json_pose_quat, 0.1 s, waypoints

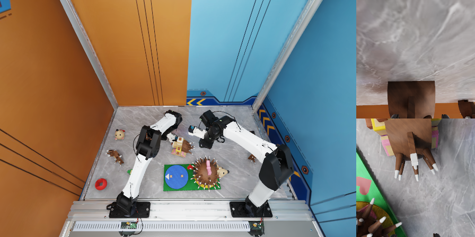R 302 -77 153, 15 26 -95, 90 -44 2, 30. L 423 209 47, 5 65 -76, -99 12 3, 37. Camera -124 56 884, 65 0 -76, 0 -100 -1
{"right": {"position": [0.302, -0.077, 0.153], "rotation": [0.073, -0.837, -0.526, -0.133], "gripper": 0.030}, "left": {"position": [0.423, 0.209, 0.047], "rotation": [0.250, -0.619, 0.704, 0.243], "gripper": 0.037}}

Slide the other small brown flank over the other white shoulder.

{"right": {"position": [0.303, -0.077, 0.153], "rotation": [0.076, -0.834, -0.529, -0.133]}, "left": {"position": [0.433, 0.222, 0.046], "rotation": [0.255, -0.627, 0.701, 0.226], "gripper": 0.036}}
